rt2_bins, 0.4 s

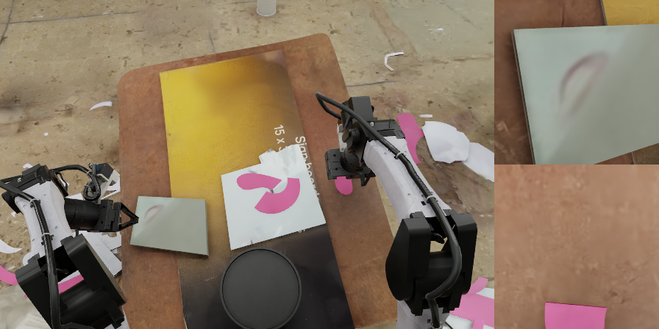R 492 -198 280, 30 -9 -95, -2 -100 9, 61. L 415 327 257, 23 -56 -79, -28 -82 50, 53. Camera 21 76 1038, 56 -4 -83, -8 -100 0

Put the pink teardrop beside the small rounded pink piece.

0 128 128 126 128 129 128 82 128 128 128 128 128 128 107
